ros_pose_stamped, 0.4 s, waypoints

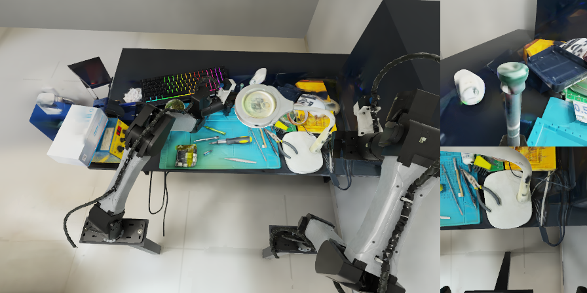R 190 -358 299, 46 -1 -89, -2 -100 0, 93. L 534 -95 64, 51 -86 -8, -86 -51 0, 8. Camera -118 -35 849, 47 1 -88, 4 -100 1
right_pose: {position: {x: 0.1895, y: -0.3577, z: 0.2985}, orientation: {x: 0.971, y: -0.008, z: 0.238, w: 0.004}}
right_gripper: {position: 0.0932}
left_pose: {position: {x: 0.5336, y: -0.0947, z: 0.0637}, orientation: {x: 0.638, y: -0.364, z: 0.591, w: 0.334}}
left_gripper: {position: 0.0075}

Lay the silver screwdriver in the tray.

right_pose: {position: {x: 0.1895, y: -0.3577, z: 0.2986}, orientation: {x: 0.971, y: -0.008, z: 0.238, w: 0.004}}
left_pose: {position: {x: 0.5327, y: -0.0909, z: 0.1012}, orientation: {x: 0.622, y: -0.364, z: 0.609, w: 0.331}}
left_gripper: {position: 0.0032}
